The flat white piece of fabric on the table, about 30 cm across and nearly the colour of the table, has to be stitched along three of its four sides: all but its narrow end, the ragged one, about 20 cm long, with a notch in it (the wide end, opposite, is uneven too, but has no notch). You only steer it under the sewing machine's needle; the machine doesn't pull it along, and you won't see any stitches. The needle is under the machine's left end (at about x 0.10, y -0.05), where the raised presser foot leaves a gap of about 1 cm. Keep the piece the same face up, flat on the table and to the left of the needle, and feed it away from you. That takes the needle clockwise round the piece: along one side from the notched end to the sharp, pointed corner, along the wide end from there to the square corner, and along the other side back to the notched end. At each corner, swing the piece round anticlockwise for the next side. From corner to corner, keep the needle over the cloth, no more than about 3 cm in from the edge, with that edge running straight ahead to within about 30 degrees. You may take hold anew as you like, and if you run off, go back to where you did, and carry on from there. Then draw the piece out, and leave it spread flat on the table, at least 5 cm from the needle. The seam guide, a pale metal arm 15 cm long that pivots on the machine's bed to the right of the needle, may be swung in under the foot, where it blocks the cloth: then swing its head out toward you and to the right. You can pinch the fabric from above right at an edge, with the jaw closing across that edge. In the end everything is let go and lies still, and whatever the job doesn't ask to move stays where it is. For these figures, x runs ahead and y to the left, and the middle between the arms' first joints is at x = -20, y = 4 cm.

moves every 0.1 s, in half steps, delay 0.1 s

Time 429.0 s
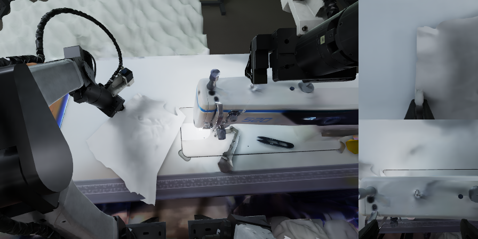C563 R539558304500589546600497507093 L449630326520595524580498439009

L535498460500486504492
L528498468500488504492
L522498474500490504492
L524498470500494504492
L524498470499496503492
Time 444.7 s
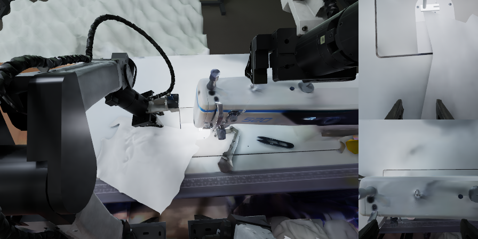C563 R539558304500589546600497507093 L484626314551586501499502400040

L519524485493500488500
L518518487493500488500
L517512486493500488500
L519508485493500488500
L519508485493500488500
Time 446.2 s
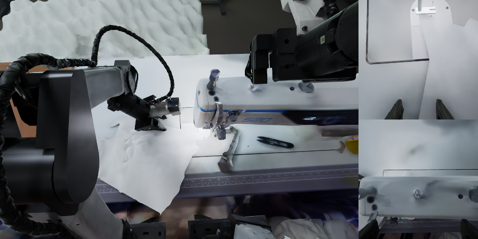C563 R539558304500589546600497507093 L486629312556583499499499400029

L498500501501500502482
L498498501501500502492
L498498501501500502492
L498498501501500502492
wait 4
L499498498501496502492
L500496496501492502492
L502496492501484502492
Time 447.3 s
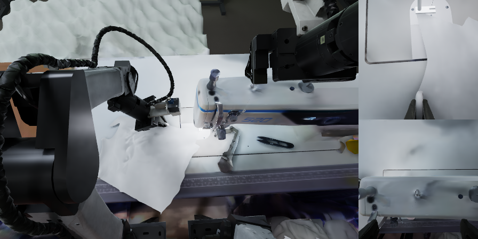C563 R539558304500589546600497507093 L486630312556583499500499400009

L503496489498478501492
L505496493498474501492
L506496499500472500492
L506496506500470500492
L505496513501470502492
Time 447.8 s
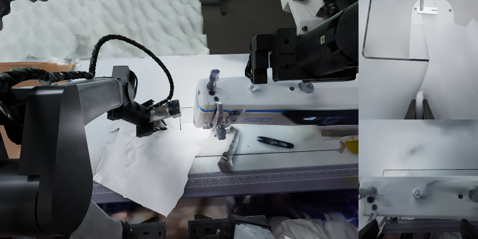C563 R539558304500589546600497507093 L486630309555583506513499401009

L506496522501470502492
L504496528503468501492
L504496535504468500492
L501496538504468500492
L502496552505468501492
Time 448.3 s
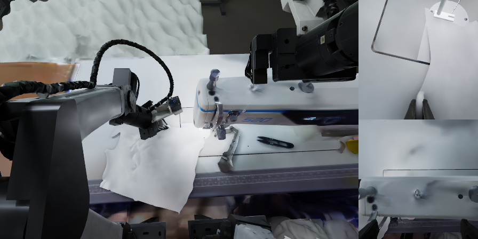C563 R539558304500589546600497507093 L487630310553583514530496405009

L501496559505468501492
L501496571506474503492
L498494582505478501492
L494494595505484501492
L494496598505488501492
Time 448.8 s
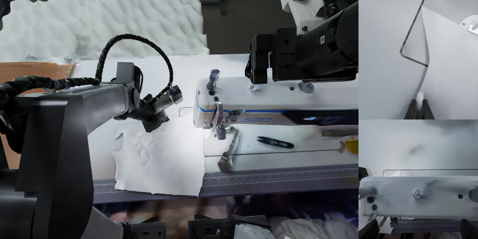C563 R539558304500589546600497507093 L487630319550584521544497410009

L486496593505488501492
L480498585503488501492
L474500579502488499492
L467500579500488500492
L464500578500484500492
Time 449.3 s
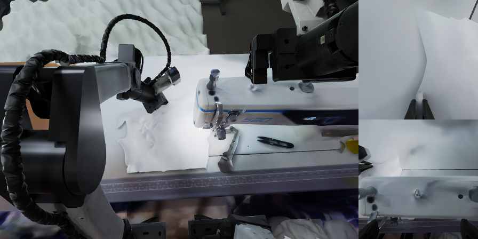C563 R539558304500589546600497507093 L485629335548584526549498413009

L464500578501482502492
L466500574501478502492
L465502575500476500492
L470502565500476500492
L473504554500478500492
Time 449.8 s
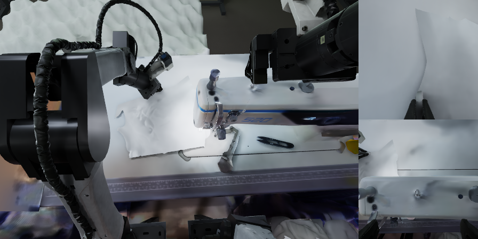C563 R539558304500589546600497507093 L480628348545584531558498419009

L470504524501476502492
L462504506503474501492
L445504481503464501492
L433494462504456502492
L438492468503462505492
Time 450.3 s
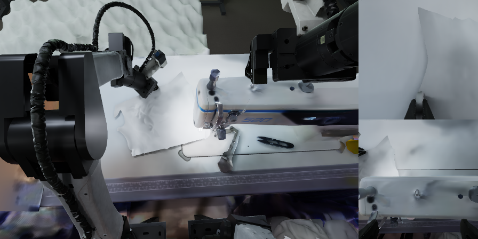C563 R539558304500589546600497507093 L475630348542583536569497428009

L442494466503460505492
L444496463506458506492
L452496468505462504492
L448494461505458504492
L447496456505456504492
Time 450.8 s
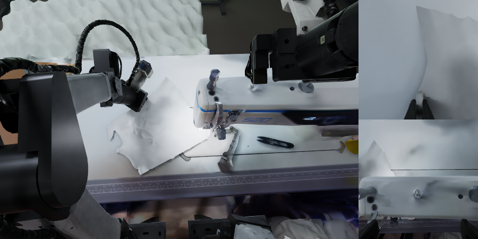C563 R539558304500589546600497507093 L467630337532584544583497445009

L453496462503462505492
L454496455503458505492
L456496451503456505492
L462496457503462505492
L462496450502458503492
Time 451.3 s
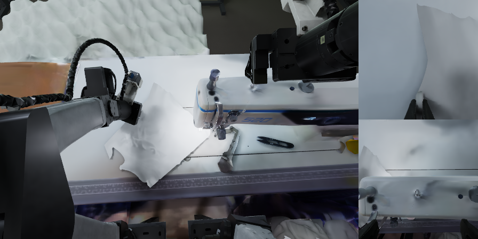C563 R539558304500589546600497507093 L461630325521584550593498465009

L464498445504454502492
L468498452504460502492
L471496445502458503492
L475498443502454503492
L478498450502462503492
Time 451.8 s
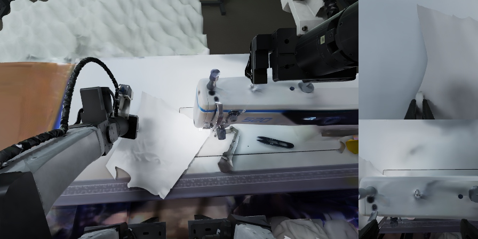C563 R539558304500589546600497507093 L458630313510584553599498486009

L483498450502460503492
L488498454502462503492
L491498448502462503492
L489498465502470503492
L490498474501474502492
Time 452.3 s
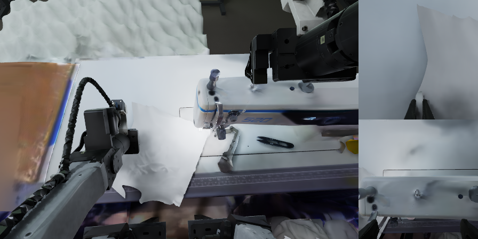C563 R539558304500589546600497507093 L457630301498584554600498506009

L492498477501476502492
L494498473502476503492
L495498475500480504492
L494498481500482504492
L493498483501482502492
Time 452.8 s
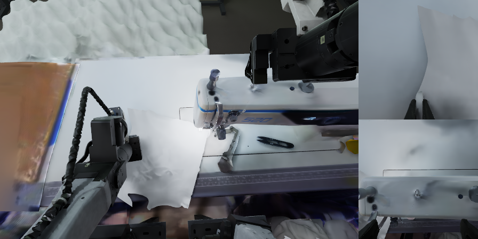C563 R539558304500589546600497507093 L457630296492584554599499517009

L493498483502482503492
L493498483502484503492
L492498486502486503492
L492498493502488503492
L492498498502492503492
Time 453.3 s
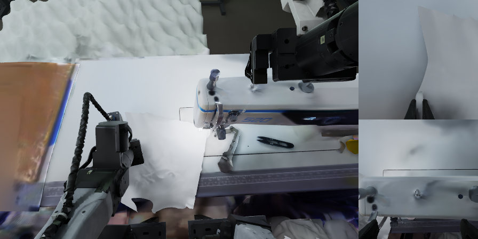C563 R539558304500589546600497507093 L458630293488584553597499523009

L491498500502494503492
L491498500502494503492
L491498500502494503492
L492498502502496503492
L494498501
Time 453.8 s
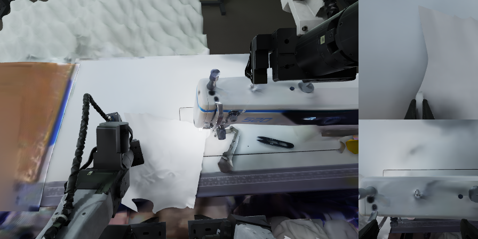C563 R539558304500589546600497507093 L457630292487584553597499526009

L497498502
hold
hold
L500498504
L500498504
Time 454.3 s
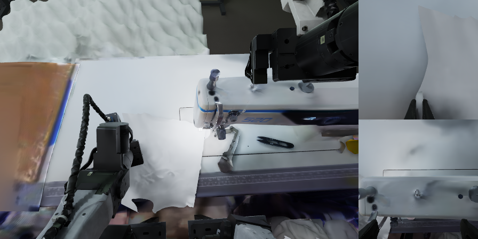C563 R539558304500589546600497507093 L457630292485584553596500527009

L502498503
L502498503
L502498503
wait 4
L505498513500494500492
L510498526500488500492
L514498552500484500492
L513496571501484497492
L510496582501484495492
L507496586502486496492
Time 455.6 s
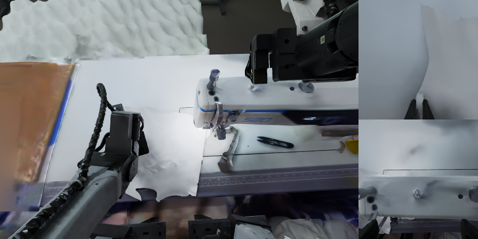C563 R539558304500589546600497507093 L459630300481584551595502532009

L507494588502486496492
L507494588501488497492
L505494589501490497492
L503494590502492499492
L502494589
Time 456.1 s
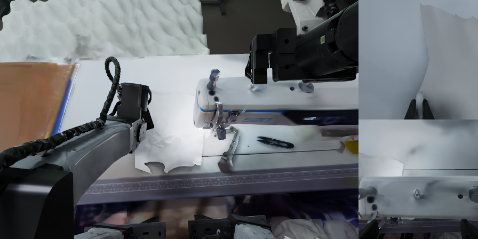C563 R539558304500589546600497507093 L460630318479584550593500537009

L499494588
L498494586
L495496584
L489498582
L483500579
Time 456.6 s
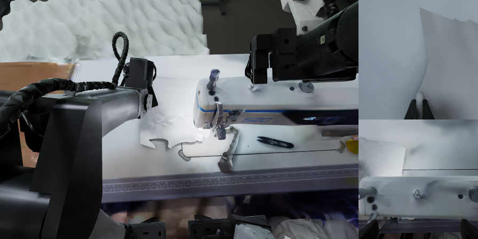C563 R539558304500589546600497507093 L462629336479583552592499538009

L455502554
L431504528494502501492
L414506503493504499492
L410506496493506499492
L416504495495508499492
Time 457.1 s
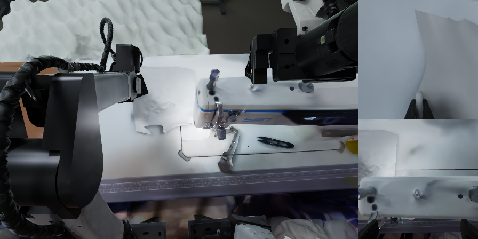C563 R539558304500589546600497507093 L453628345477583552591500541009

L421504494497508499492
L436502497497508499492
L448502497499508498492
L472502500499510498532
L490502503499508498532
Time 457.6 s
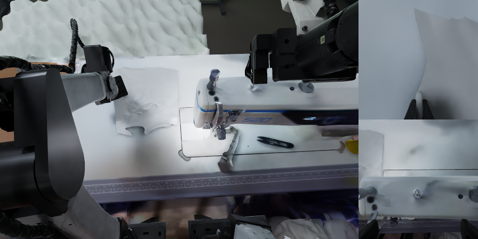C563 R539558304500589546600497507093 L436629343477583550591500541013

L498502504499508498524
L502502503499506498500
L500502504
L500502504
L499502503
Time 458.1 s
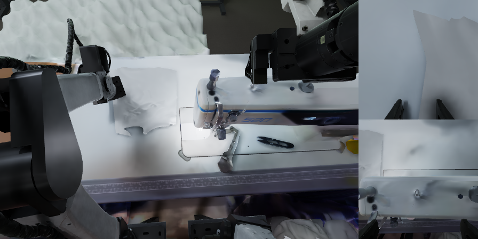C563 R539558304500589546600497507093 L436629343478584551592500539040

L498462504
L497422502
L497380502
L498350497
L500382491
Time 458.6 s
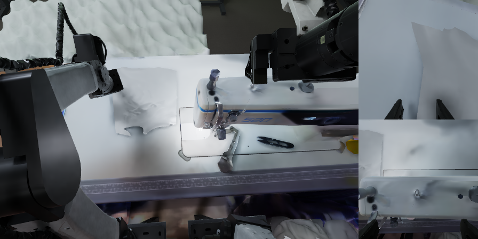C563 R539558304500589546600497507093 L436620345480584551593500537040

L501434481
L503488473490498499500
L504506475489498497500
L502498483
L501494490
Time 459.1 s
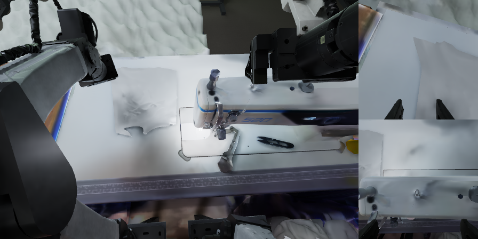C563 R539558304500589546600497507093 L436609344480584551593500537040

L499492494
L499490498
L498488501
L498486501
L499488503
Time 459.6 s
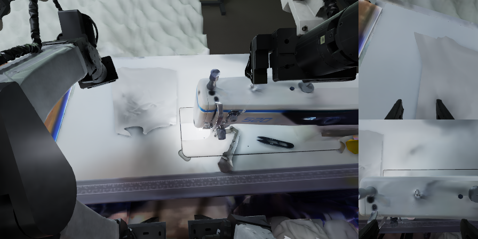C563 R539558304500589546600497507093 L436609343480585549593500537040

L498490504
L499496503
hold
hold
hold
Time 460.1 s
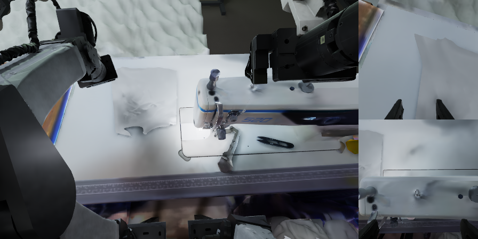C563 R539558304500589546600497507093 L436608343480584550593500538040

hold
hold
hold
hold
hold
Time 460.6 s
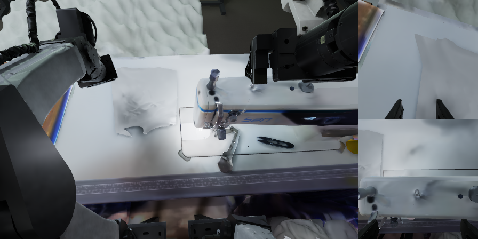C563 R539558304500589546600497507093 L436608343480584550592500538040

hold
hold
hold
hold
hold
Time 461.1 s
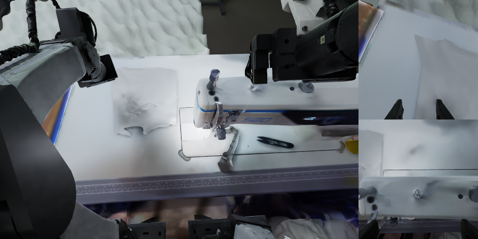C563 R539558304500589546600497507093 L436608343480584550592500538040

done
